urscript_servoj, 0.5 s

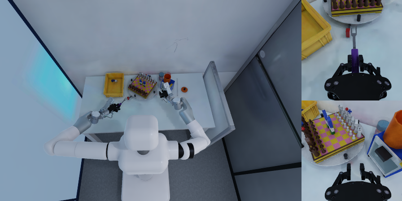R joints 27 38 -33 -100 47 42 -3, 564 -139 129, 74 41 -53, 49 -87 2, 20. L joints -53 83 84 -113 -68 4 -5, 439 235 105, 67 -52 -53, -62 -79 0, 16. Camera -175 -29 1339, 47 -1 -88, 0 -100 1
servoj([0.4677, 0.6683, -0.5770, -1.7493, 0.8116, 0.7287, -0.0603]) # right
rq_move(180) # right
servoj([-0.9164, 1.4523, 1.4609, -1.9712, -1.1854, 0.0723, -0.0839]) # left
rq_move(198) # left

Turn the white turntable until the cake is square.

servoj([0.6872, 0.6376, -0.7736, -1.4690, 0.7040, 0.6421, 0.2698]) # right
rq_move(183) # right
rq_move(253) # left
